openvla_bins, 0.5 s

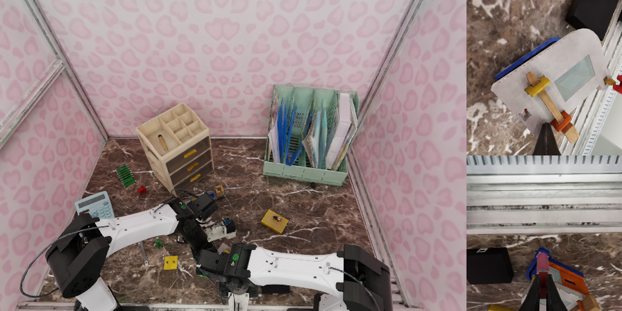R 14 388 739, 0 65 76, -100 -3 2, 9. L -65 324 813, 40 78 49, 35 36 -86, 0. Camera 912, -1 -63 -77

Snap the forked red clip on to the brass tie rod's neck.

128 128 127 127 128 128 0 128 128 128 128 128 128 0
